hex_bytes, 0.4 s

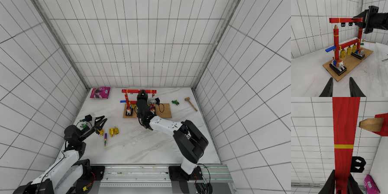R -22 529 487, 3 -1 100, -1 100 1, 18. L -274 607 324, 67 4 74, 74 -1 -67, 29. Camera 794, -1 77 64, 100 1 0

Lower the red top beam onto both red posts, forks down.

7FF8018017F57FA7FFF5A800800800800800800AEA
